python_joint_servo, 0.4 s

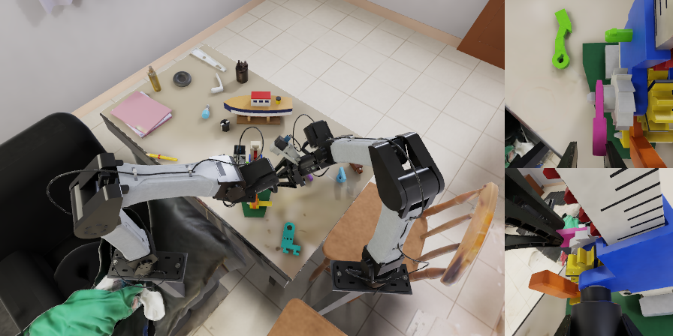R joints 24 105 56 -22 -64 -39, 250 -33 89, -24 87 -42, 89 2 -46, 36. L joints -64 90 63 -52 -28 -61, 205 68 109, 50 6 -87, 1 -100 -6, 22. Camera -189 0 857, 53 3 -85, 5 -100 -1
right.servo_j([0.422, 1.836, 0.971, -0.380, -1.111, -0.682])
right.gripper.move(0.036)
left.servo_j([-1.118, 1.570, 1.092, -0.900, -0.490, -1.067])
left.gripper.move(0.022)

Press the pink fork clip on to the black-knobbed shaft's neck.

right.gripper.move(0.000)
left.servo_j([-0.957, 1.547, 1.262, -1.131, -0.383, -0.950])
left.gripper.move(0.045)
